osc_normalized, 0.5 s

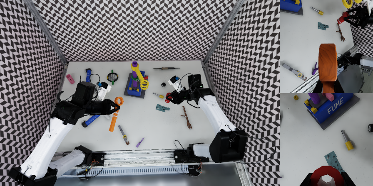R 319 -189 173, 36 57 -74, 64 -73 -25, 42. L 197 111 291, 24 -71 -66, -26 -70 67, 16. Camera -92 19 943, 49 -3 -87, -3 -100 2

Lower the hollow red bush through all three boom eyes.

[0.026, 0.009, 0.344, 0.106, -0.095, 0.008, 1.00, 0.035, -0.256, -0.041, -0.232, 0.024, -0.110, 1.00]
